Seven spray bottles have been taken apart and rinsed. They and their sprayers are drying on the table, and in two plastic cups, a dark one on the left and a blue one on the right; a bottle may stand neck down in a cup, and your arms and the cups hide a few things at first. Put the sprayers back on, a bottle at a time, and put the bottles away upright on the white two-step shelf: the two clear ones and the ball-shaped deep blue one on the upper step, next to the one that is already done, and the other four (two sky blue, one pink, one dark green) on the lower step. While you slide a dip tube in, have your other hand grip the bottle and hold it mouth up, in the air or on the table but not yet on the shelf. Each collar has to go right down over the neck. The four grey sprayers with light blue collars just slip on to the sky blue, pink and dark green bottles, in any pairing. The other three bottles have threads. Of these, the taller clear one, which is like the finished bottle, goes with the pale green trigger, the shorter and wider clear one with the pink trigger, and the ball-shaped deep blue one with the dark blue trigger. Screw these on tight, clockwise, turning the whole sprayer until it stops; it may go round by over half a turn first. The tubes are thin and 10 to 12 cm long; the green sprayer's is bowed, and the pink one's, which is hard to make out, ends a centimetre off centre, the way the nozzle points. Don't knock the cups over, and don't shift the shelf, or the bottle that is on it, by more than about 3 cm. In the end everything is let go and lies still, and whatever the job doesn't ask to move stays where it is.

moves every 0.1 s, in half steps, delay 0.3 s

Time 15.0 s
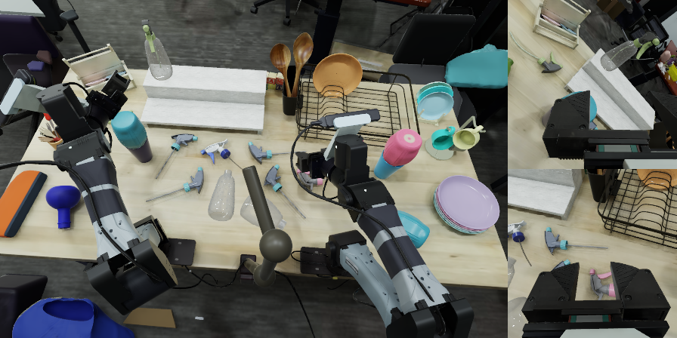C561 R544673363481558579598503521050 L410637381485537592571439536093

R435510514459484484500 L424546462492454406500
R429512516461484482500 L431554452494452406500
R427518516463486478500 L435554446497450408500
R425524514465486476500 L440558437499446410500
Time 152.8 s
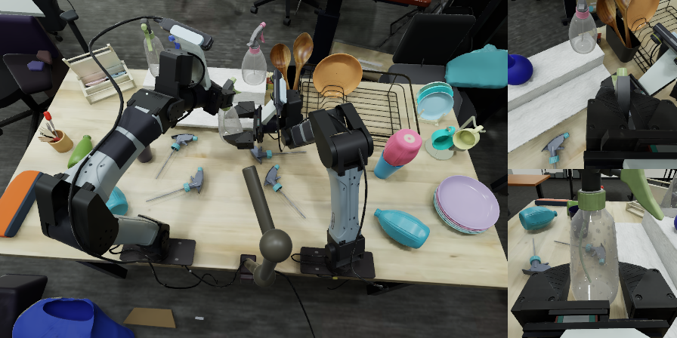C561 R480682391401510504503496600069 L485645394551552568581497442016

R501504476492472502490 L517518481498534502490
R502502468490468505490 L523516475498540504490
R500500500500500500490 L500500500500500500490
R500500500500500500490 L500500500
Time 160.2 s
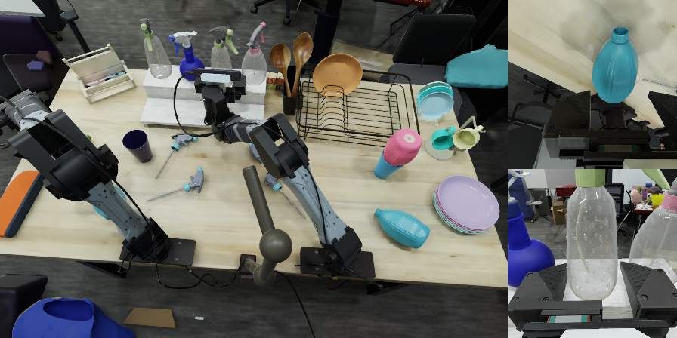C561 R478679447509502600600498491081 L391689342520595475577500564092

R494444498
R504416492506502506500
R509382481513506511500
R509364455515508515500
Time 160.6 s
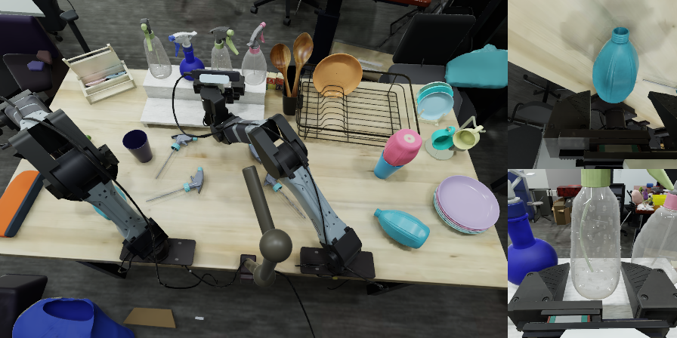C561 R476679446508503600600497492081 L391689342520595475576500564092

R506362432517506517500
R487418409498494506500
R468472398482480497500
R473526389459470484486
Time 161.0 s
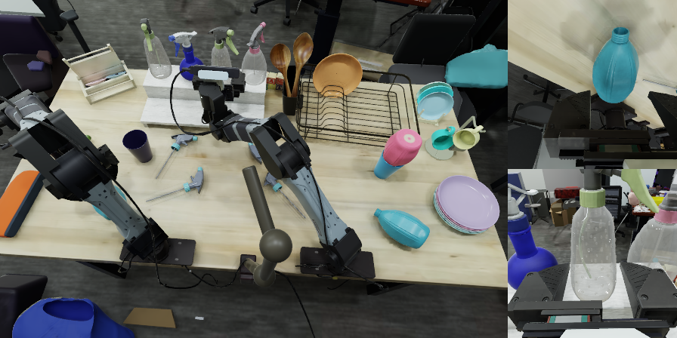C561 R477673445510502599599498490081 L391689342520595475576500564092

R483558385444466475486
R513570375430464470480
R534576366422462467487
R561576352416464465487
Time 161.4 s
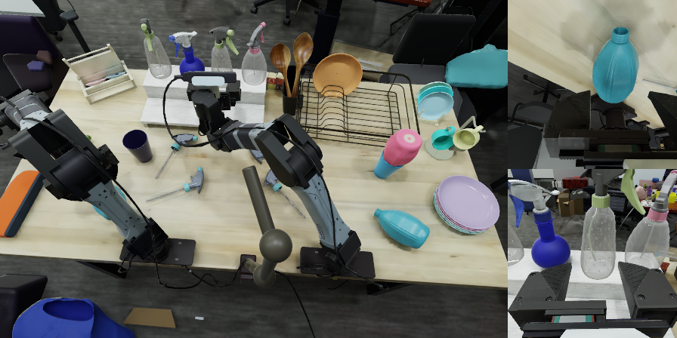C561 R473670426502512599600494499071 L391689342520595475576500564092

R579576343412466463493
R598576334409466457495
R612576327407464453500
R628568324403466454500
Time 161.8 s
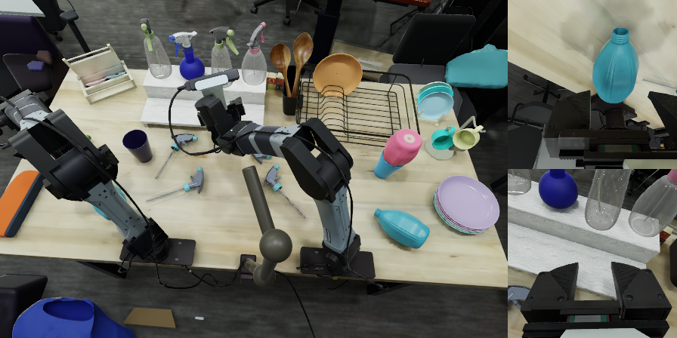C561 R478679407490546588596480521051 L390689342520595476576500564092

R636560320399468456500
R632548318397472460500
R622530321396474466500
R604514334400480472500
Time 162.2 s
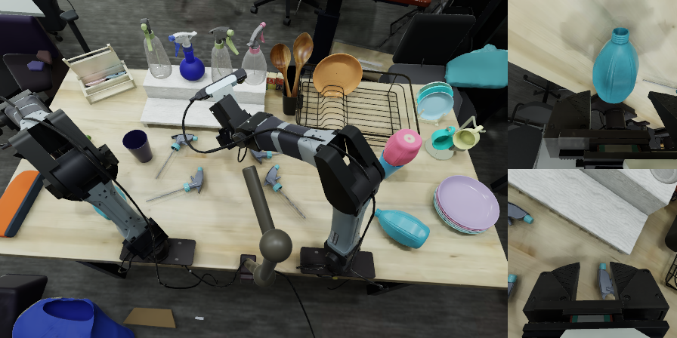C561 R490686389490575565588476541048 L390689342520595476576500564092

R593508344400486476500
R576516367411492477500
R565522386419496479500
R547516421443500483500
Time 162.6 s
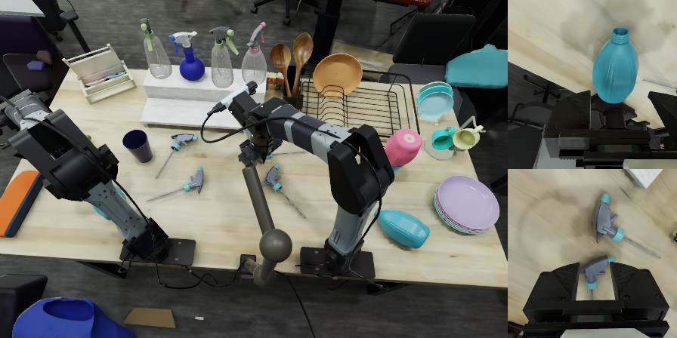C561 R509693366502598519578486561048 L390689342520595476576500564092

R531506456465504488500
R518492473482504493500
R513486477486502497500
R515484475488502497500
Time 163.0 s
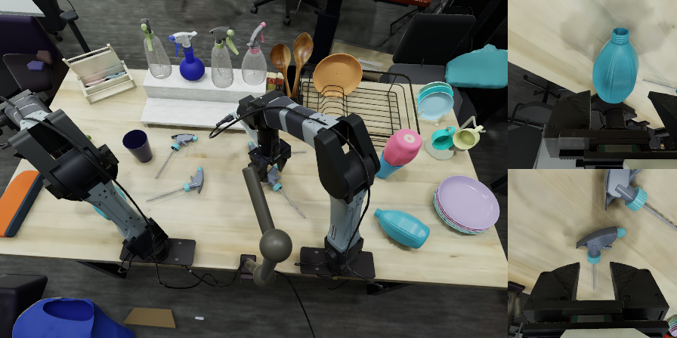C561 R517698356511599490577498564048 L390689342520595476576500564092

R515484475488502497500
R515484475488502497500
R515486475488502497500
R513486477488502497500
R511488481490500499500
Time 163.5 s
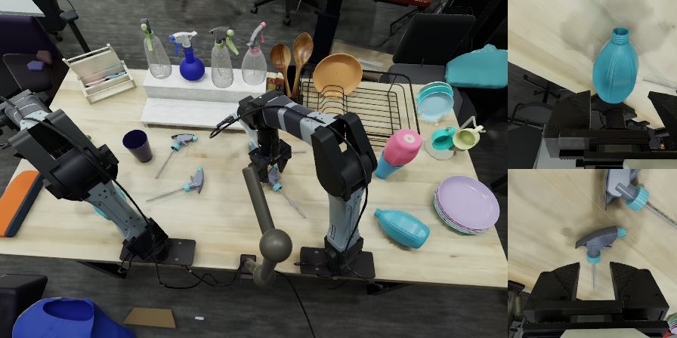C561 R517699356513598487577498563048 L390689342520595476577500564092

R507492486494500498500
R503496490
R502498494
hold
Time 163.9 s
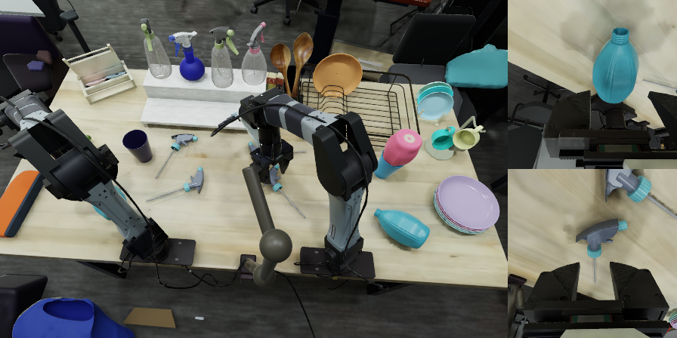C561 R519698354514598483578500563048 L390689342520595476577500564092

hold
hold
R500506500 L492514508502494506500
R504512500 L483526517507490512500
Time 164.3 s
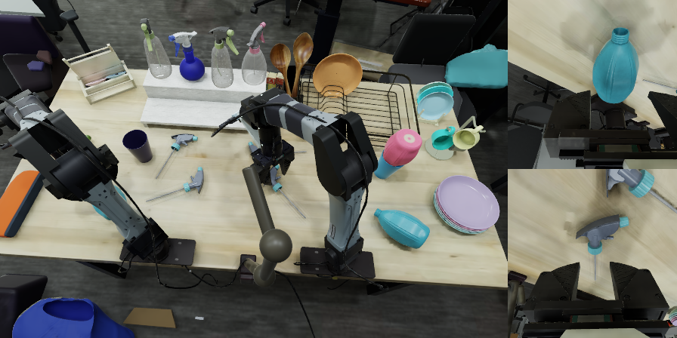C561 R519697353514597481578501562048 L390689342520595476577500564092

R506526496 L487546511507490510500
R510538493502498498500 L496560500502492506500
R510548493 L506566492
R506550498 L506564492502500504500
R504548502 L507560490502500502500
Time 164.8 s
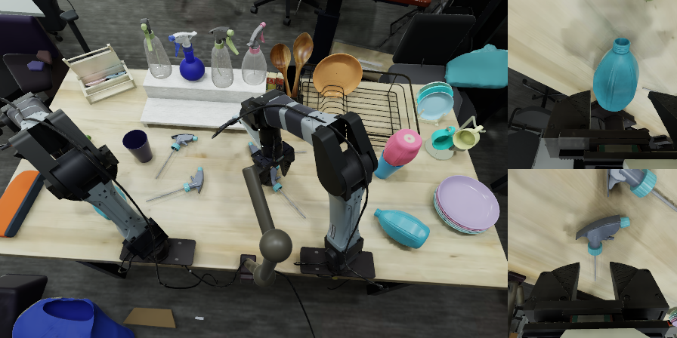C561 R520699352515597481578501563048 L389693343517596478575501566092

R502546504506500502500 L509552489500500502500
R500540506506500502500 L509542489500498500500
R500536506 L511536489
R500530504 L517526483496498496500
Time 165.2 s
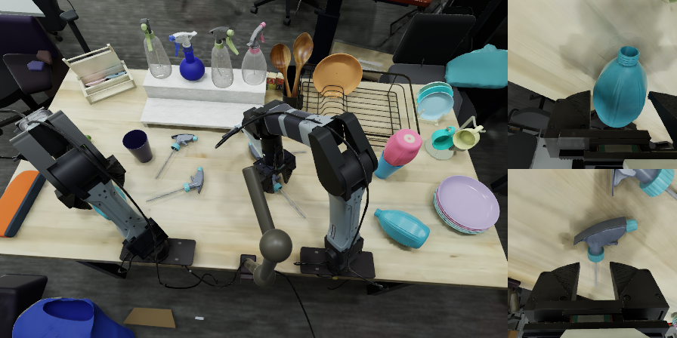C561 R521706349515597480578501563048 L391702341518596477575501566092

R502526504 L523516479492498492500
R502520502 L519508483494498492500
R502516502 L517506485494498494500
R504514500 L517506485494498494500
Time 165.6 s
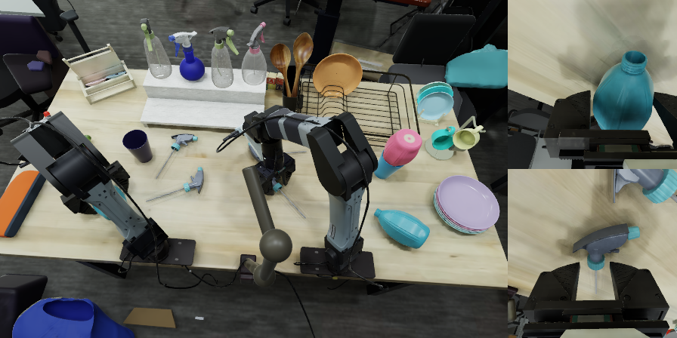C561 R521709350514597481578501563048 L393707339519596477575501567092

R504514500 L515506485494500494500
R506514500 L515506487496500494500
R504514500 L515506487496500494500
R504510498 L513504489496498494500
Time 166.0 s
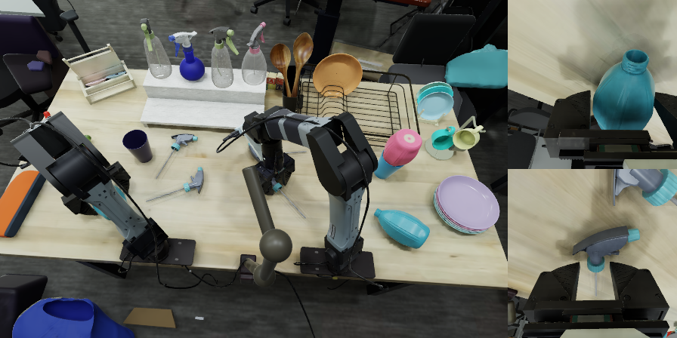C561 R521710350514597482578501563048 L393707339519595477575501567092

R502508500 L508502494
R502504500 L504500496
L504502496
L504502498
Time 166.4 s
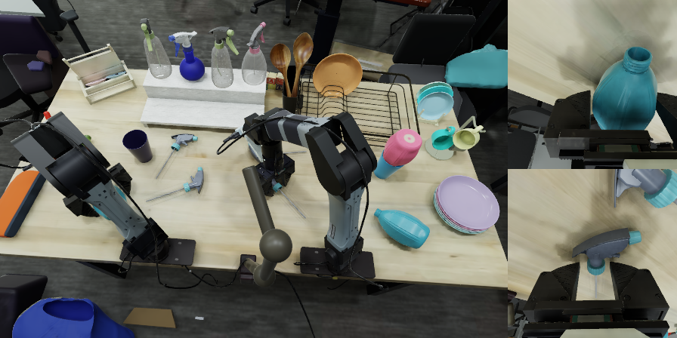C561 R521711350514597482578501563048 L394708337521595476575501567092

hold
hold
hold
hold
hold
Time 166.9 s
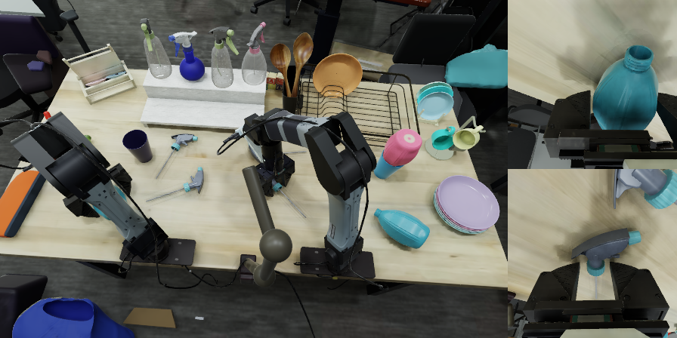C561 R521711350514597482578500563048 L395707337521595475574501567092

hold
R500500500500500500460 L500500500500500500460
R500500500500500500460 L500500500500500500460
R500500500500500500472 L500500500500502500460
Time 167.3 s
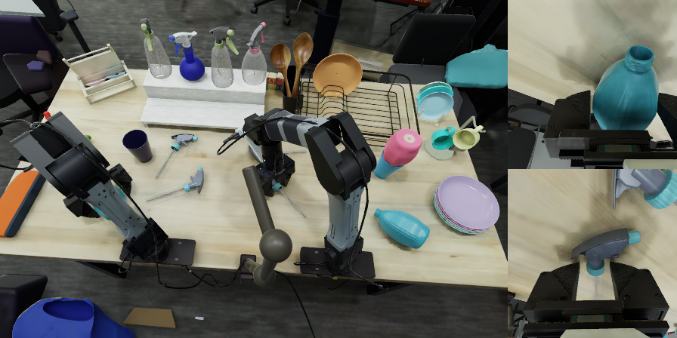C561 R521711350514597482578500563048 L395708337522594475574501567092

R500498500500500500473 L500500500500502500460
R500498500500500500473 L500500500500500500460
R506494494496500498490 L508490494496500496490
R509490487494500496490 L515482487494502494490
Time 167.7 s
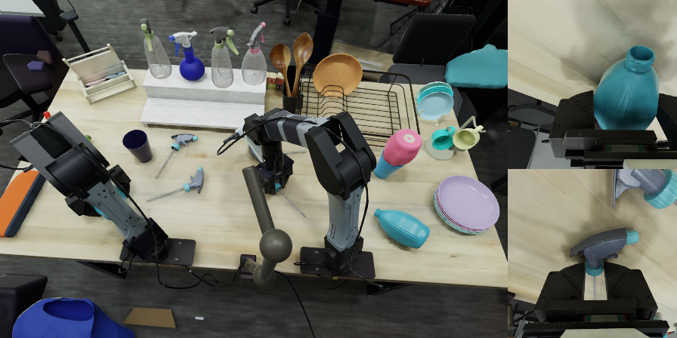C561 R521711350515597482578500563028 L395708337522594475574501567082

R507476482492496498490 L524462497502506492490
R501462480490494503490 L529446512510510493490
R487436491495492514490 L540420540530522502490
R474412506499492524490 L550398565549532511490
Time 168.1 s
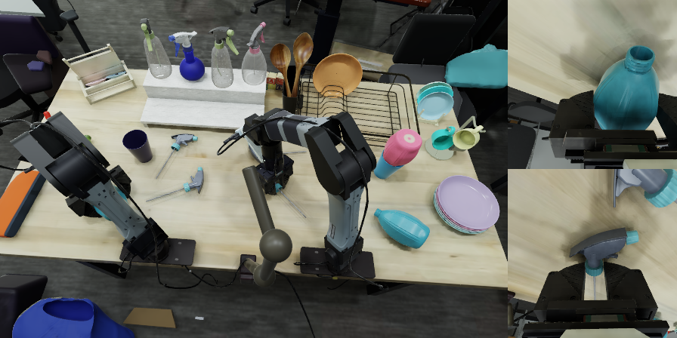C561 R522711349515597481578500563028 L396707336524593473574501567082

R455384527512490541490 L574386592573546518490
R444364541521490555490 L594390605587554519490
R435348554532488566490 L623406607595558512490
R427342560540486572490 L635420612597560506490
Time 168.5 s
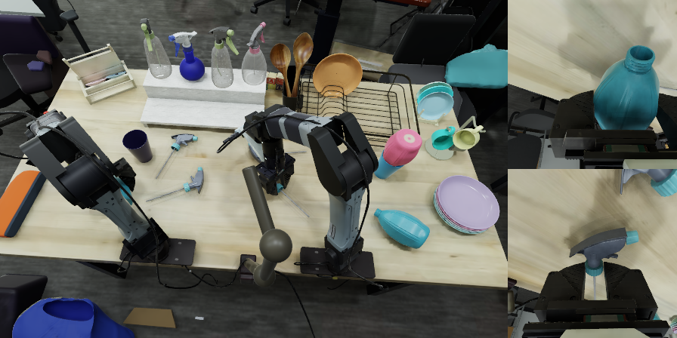C561 R521706348513597479575504566028 L403697341520596483581494559082

R425336560546484573490 L634432630600558500490
R425332560549482575490 L631438649602558494490
R424324563555482577490 L628444665602558492490
R424318565559480577490 L627442675602558490490
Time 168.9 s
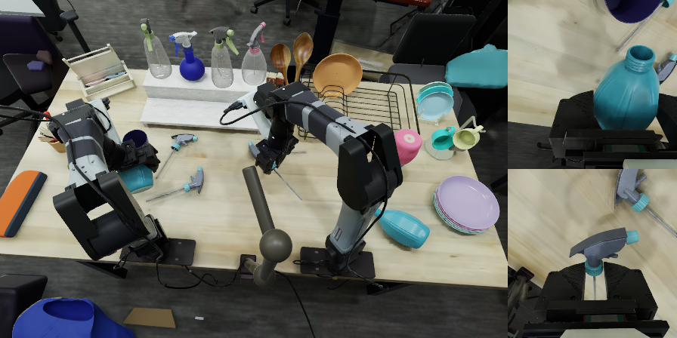C561 R515686357486599494571514569028 L423683352514597519595481526082

R422310565563482576490 L630438671602556490490
R422300565567482578490 L632428667603554488490
R424292563567482578490 L637422646601552486490
R427282558569482580490 L640416630601550484490
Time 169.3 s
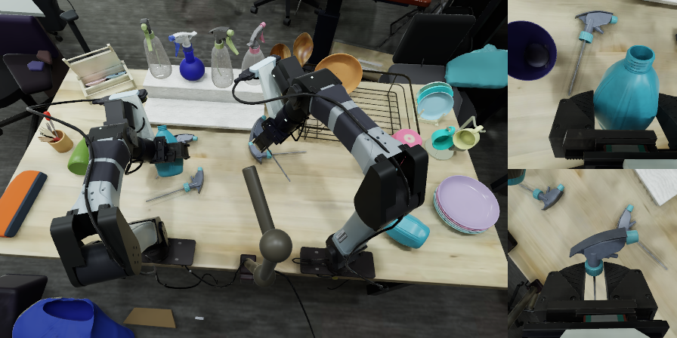C561 R508666365457589513562519576028 L445683367530584545595472487082

R431278550571480576490 L642404604601548482490
R436272540575478576490 L645392586603546480490
R447294523570478566490 L642380558603544476490
R459320510563478556490 L638370536603542474490
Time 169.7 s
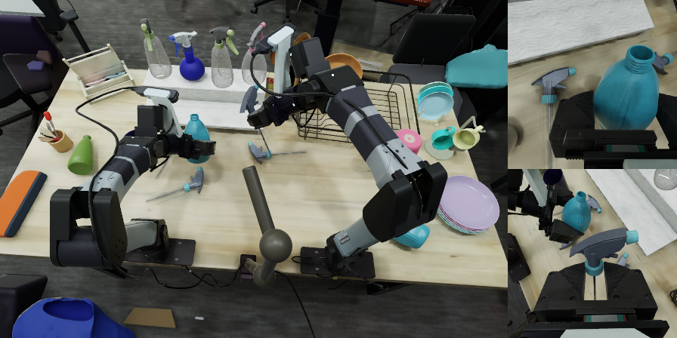C561 R500646373432567530553517583028 L465686381549566557585476454082

R474366500551482541490 L619380511591536473490
R482400495540486532490 L604390496579532473490
R494434492529492520490 L574414490557524479490
R499452488521494513490 L552434491541516484490
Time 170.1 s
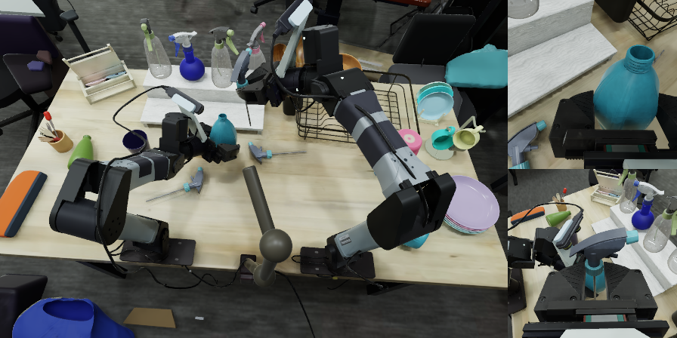C561 R493626379416538538544509589028 L486686384567545559571487430082

R501452488519496511490 L532434500533510486490
R501446488519496511490 L522434507529506488490
R499444488521496511490 L515432513529504488490
R499442488521496511490 L515434513529504488490
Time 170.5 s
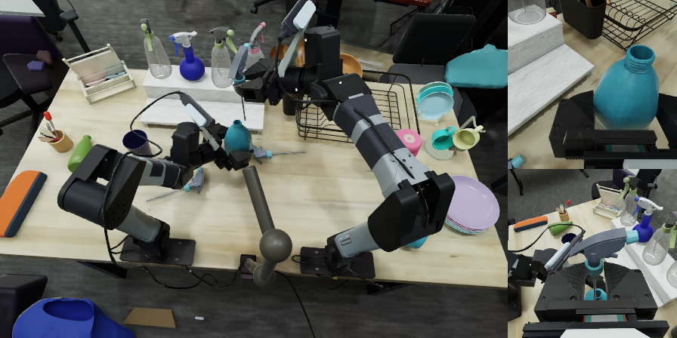C561 R492625380413532538542506590028 L496685380575534556562493422082

R499442488521496511490 L515434513527504488490
R499442488521496511490 L513436511527504488490
R499446488519496509490 L513440511525504490490
R500460492512496507490 L511446509523502491490
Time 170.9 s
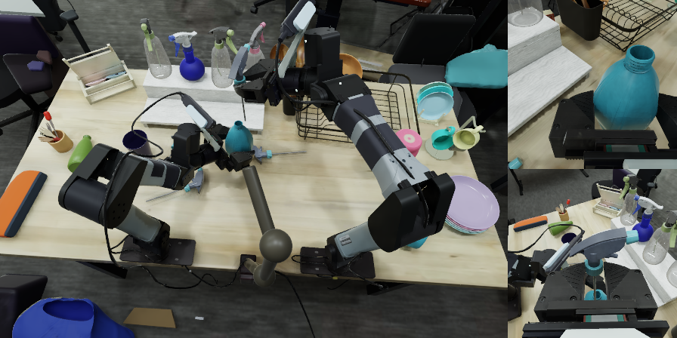C561 R492625380413532538542506590028 L496685379576533556561494421082

R498480498506496504490 L508456508520502493490
R498494504 L506464506516502495490
R498500504 L502476504510500497490
R498500506 L500484504
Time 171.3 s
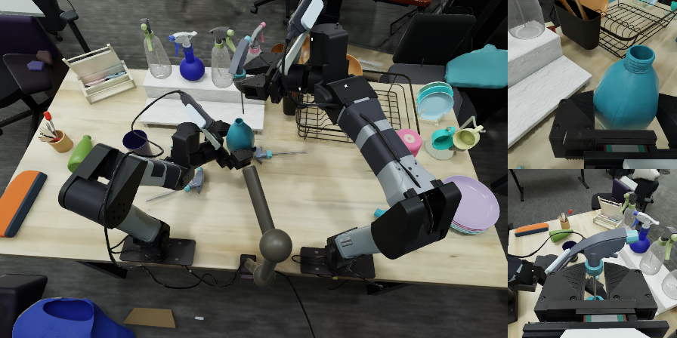C561 R492618378412526539541501591028 L497681380577527557560497420082

R500500506 L500490502
R500500506
R500502504
hold
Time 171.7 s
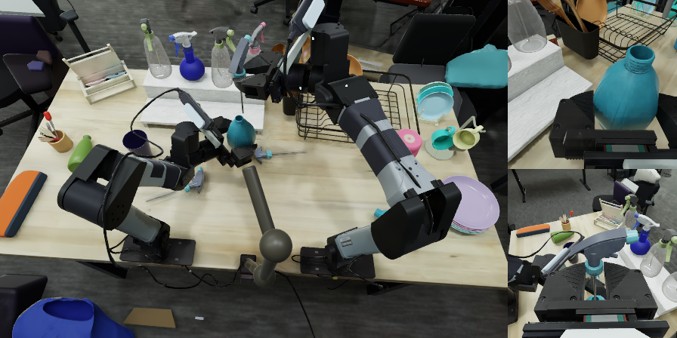C561 R492618378411525539540500592028 L498677380578523558560500420082

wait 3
L498502504
L498502502
hold
L498504502
hold
hold
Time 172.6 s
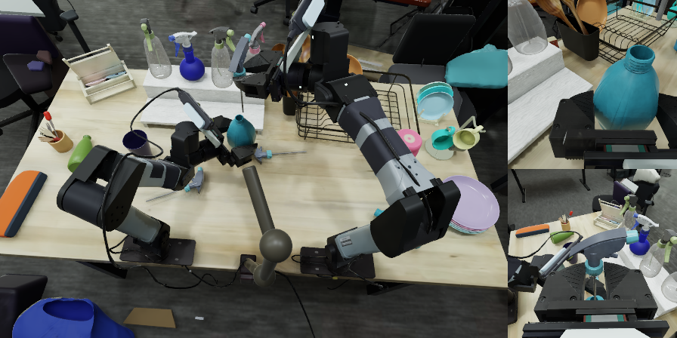C561 R492618378411525539540501592028 L498677381578522558560501420082

hold
R496506500502500502490
R492510498
R488516497506500504490
R488526497506500504490
R490522495
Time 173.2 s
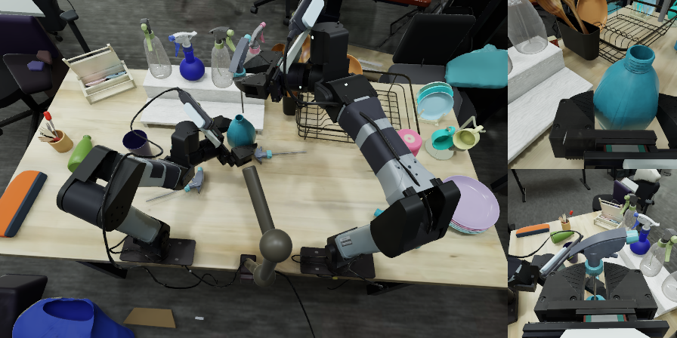C561 R492618378411525539540500592028 L498677381578523558560501420082

R496504494
R498490496506502504490
R500492496
R500494494
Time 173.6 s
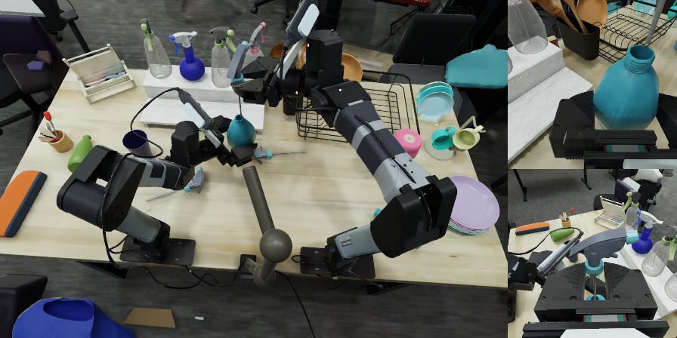C561 R491622379411525538539500592028 L498677381578523558560501420082

R500496494
R500498494
R500500496
hold
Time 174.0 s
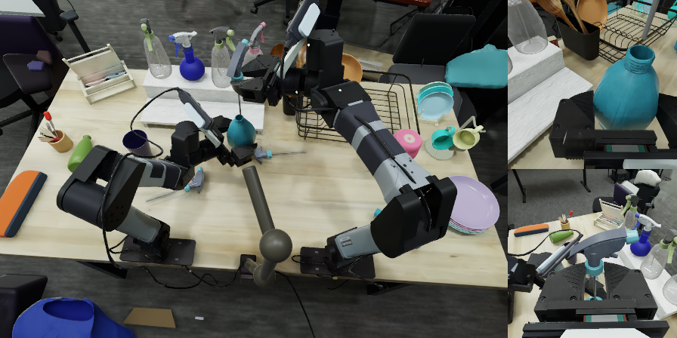C561 R490621379411523538539499592028 L498677381578523558560501420082

hold
hold
hold
hold
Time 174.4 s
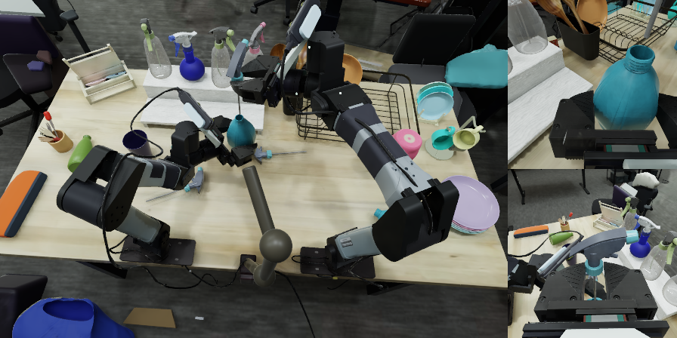C561 R490621378411522539540498592028 L498677381578523558560501420082

hold
R500504498
R498506498
R498510500
R498514500
R500516500
R500520502
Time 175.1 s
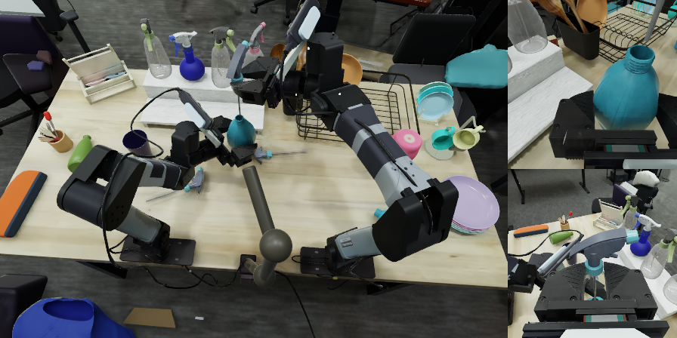C561 R490622378411523539540499592028 L498677381578523558560501420082

R500524502
R500530502
R500544502
R500552504
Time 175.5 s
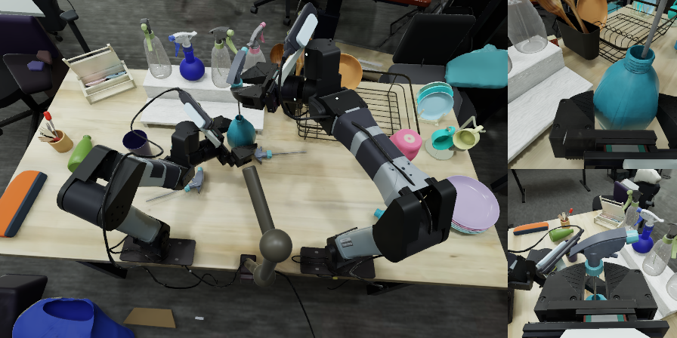C561 R490626378411523539540500592028 L498677381578523558560501420082

R500558504
R502558506506500502490
R501554510504500498490
R499550512500500496490
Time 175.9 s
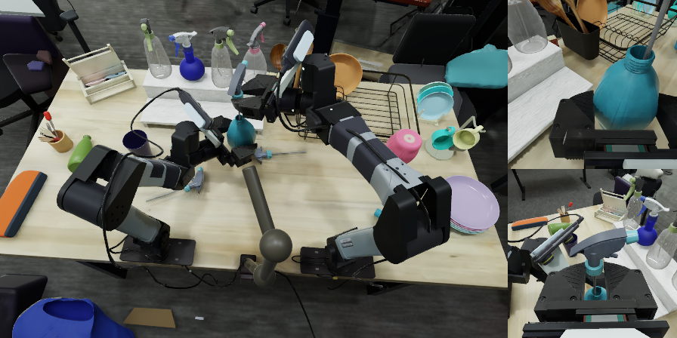C561 R490634378411524538540501592028 L498677381578523558560501420082

R497548516487500487490
R495556518475500477490
R495550516471500476490
R497534512473500478490
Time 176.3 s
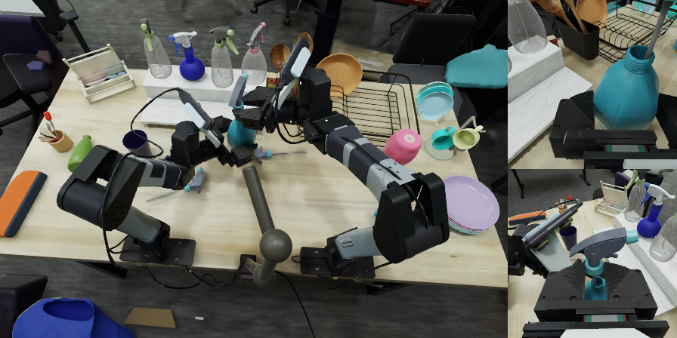C561 R490643377411525538540501592028 L498677381578523558560501420082

R500524504483498485490
R502522502487498489490
R500520500492498492490
R498512504494498494490
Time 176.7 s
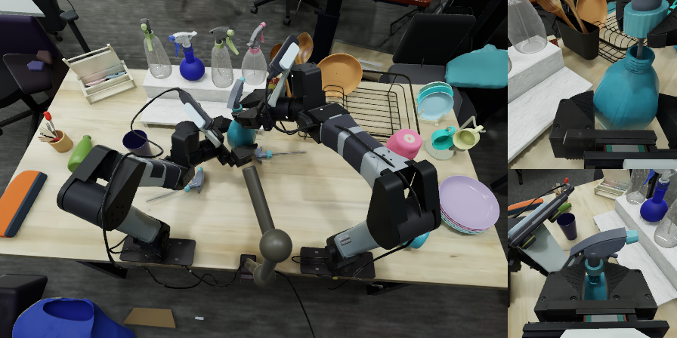C561 R490650380414537535541508591028 L498677381578523558560501420082

R498504506
R496502506
R498500504
hold
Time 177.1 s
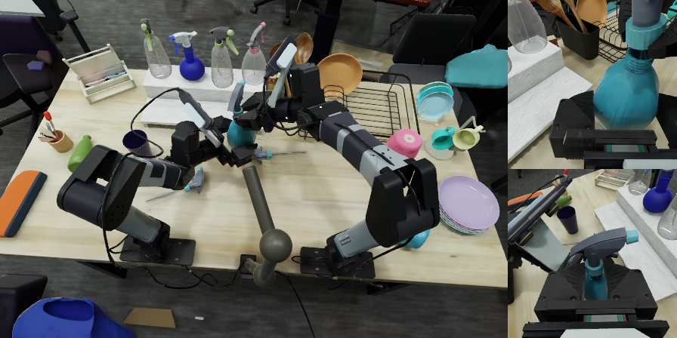C561 R490652379415542534541511590028 L498677381578523558560501420082

hold
hold
hold
hold
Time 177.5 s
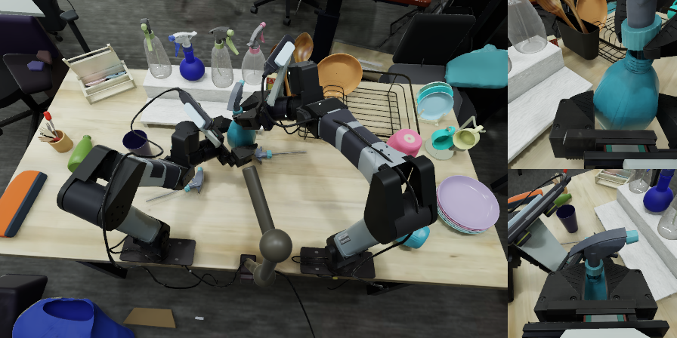C561 R490652379416543533541511591028 L498677381578523558560501420082

R500512500500500504490
R502526500
R502532500
R502540498
R500528496
R500518496
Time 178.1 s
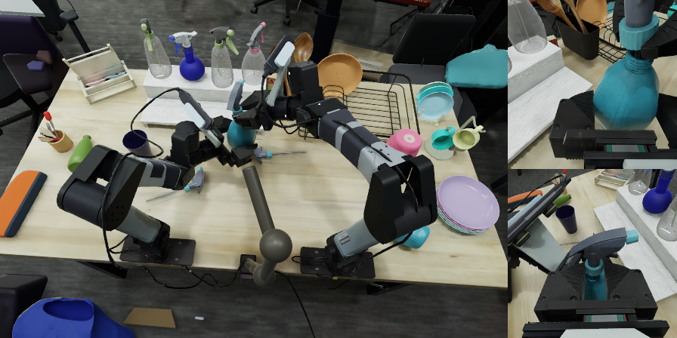C561 R490653380416542533541510591028 L498677381578523558560501420082

R500512496
R502512494
R502514494
R502516492
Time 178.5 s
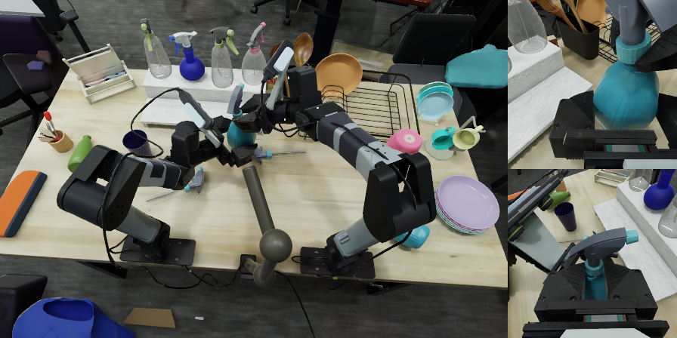C561 R490656380416542533541510591028 L498677381578523558560501420082

R502512494
R502508496
R502506496
R502506496
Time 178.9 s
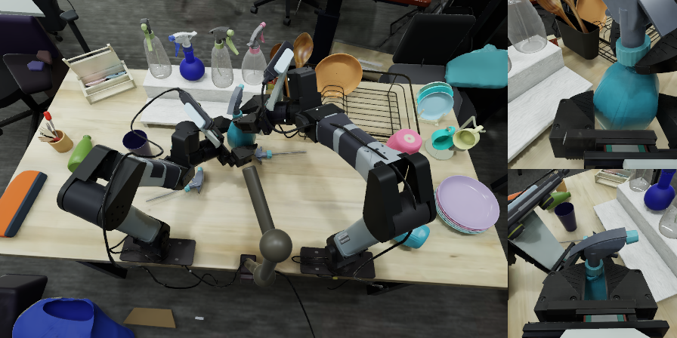C561 R489656380415541533540510591028 L498677381578523558560500420082

R502506496
R502506496
R502506496
R502506496
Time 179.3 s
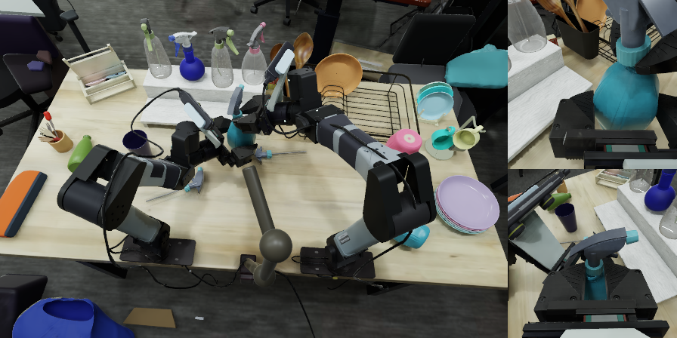C561 R489657380415541533540510591028 L498678380578523558559500420082

R502506496
R502506496
R502506496
R502504496
R502504496 L500496500
R502504496 L500496500
R502504496 L500496500
R502504496 L500496500
R500504496 L500496500
R500502496 L500496500
R500502498 L500496500
L500494500
L500494500
L500496500
R492500492 L500494500
R483500485 L500496500
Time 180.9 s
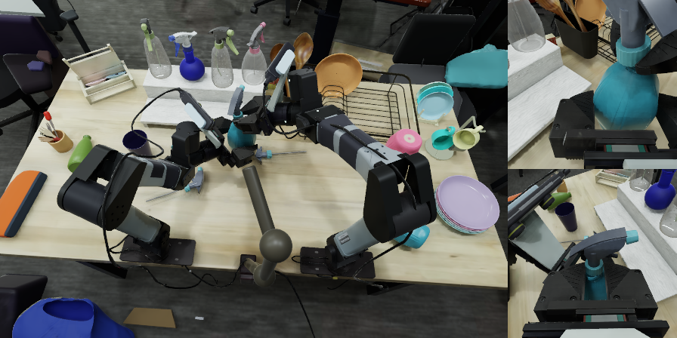C561 R490657380415541533540511591028 L499678380578524557559500419082

R485500487 L500496500
R487500487 L500496502
R504498500 L500494502
R523498513 L500494502
R523498511 L500494502
R516498507 L498494504
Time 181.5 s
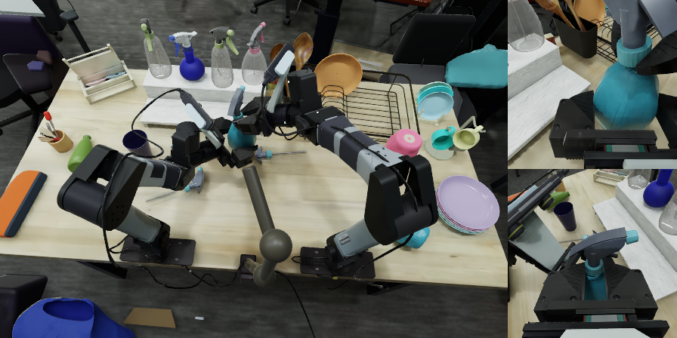C561 R490657379416542534542511590028 L499678380579524557559500419082

R500498500 L496494506
R489498489506502498490 L496496506
R495496488506502498490 L496496504
R504492492508504498490 L496498504
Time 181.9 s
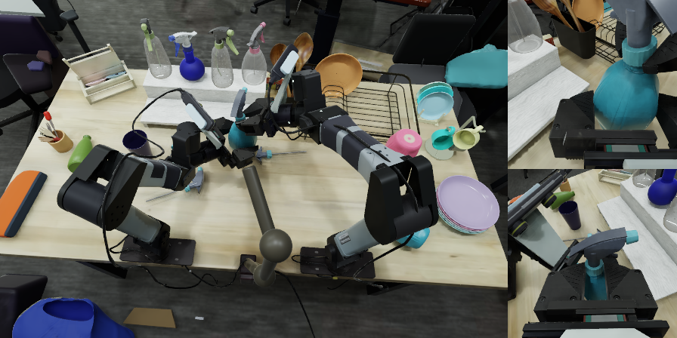C561 R491657378414541530539515591028 L499678379579524556558500419082

R510490491 L494500506
R514494491 L492504508
R512498491 L492508508496494500490
R505500490 L491512511496494500490
